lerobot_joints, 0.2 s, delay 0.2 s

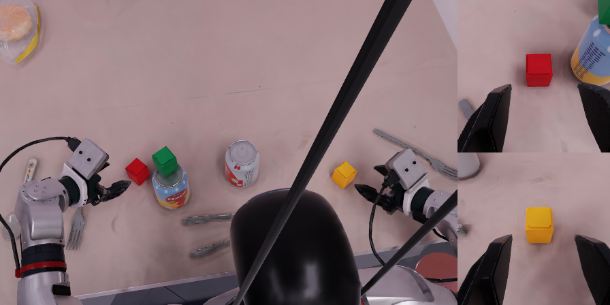R joints 27 -61 -24 -23 51 23 33, 246 -248 73, 74 43 -51, 50 -87 -1, 53. L joints -33 64 -13 17 -32 25 -62, 347 216 81, 48 -63 -61, -79 -61 2, 56. Camera -105 94 906, 48 -10 -87, -20 -98 0
{"right_j1.pos": 27.0, "right_j2.pos": -61.3, "right_j3.pos": -24.2, "right_j4.pos": -22.5, "right_j5.pos": 51.5, "right_j6.pos": 23.2, "right_j7.pos": 32.8, "right_grip.pos": 63, "left_j1.pos": -32.7, "left_j2.pos": 64.5, "left_j3.pos": -12.6, "left_j4.pos": 17.5, "left_j5.pos": -32.4, "left_j6.pos": 24.8, "left_j7.pos": -61.7, "left_grip.pos": 67}

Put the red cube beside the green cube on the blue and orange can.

{"right_j1.pos": 27.0, "right_j2.pos": -61.3, "right_j3.pos": -24.2, "right_j4.pos": -22.5, "right_j5.pos": 51.5, "right_j6.pos": 23.2, "right_j7.pos": 32.8, "right_grip.pos": 64, "left_j1.pos": -37.3, "left_j2.pos": 56.1, "left_j3.pos": -17.9, "left_j4.pos": 26.9, "left_j5.pos": -26.6, "left_j6.pos": 19.2, "left_j7.pos": -60.2, "left_grip.pos": 67}
